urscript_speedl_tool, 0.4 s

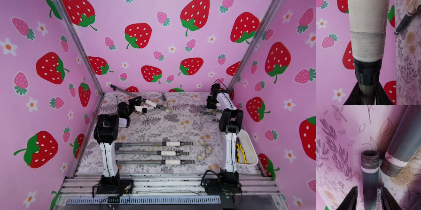R 409 870 707, 3 94 34, -14 34 -93, 38. L -148 747 687, 53 1 85, 3 100 -3, 22. Camera 894, -1 77 64, 100 2 0

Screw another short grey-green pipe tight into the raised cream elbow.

speedl(in_tool([0.000, 0.004, 0.016, 0.00, 0.00, 0.00]), a=5) # right
rq_move(165) # right
speedl(in_tool([0.000, 0.000, 0.000, 0.00, 0.00, 0.00]), a=5) # left
rq_move(255) # left
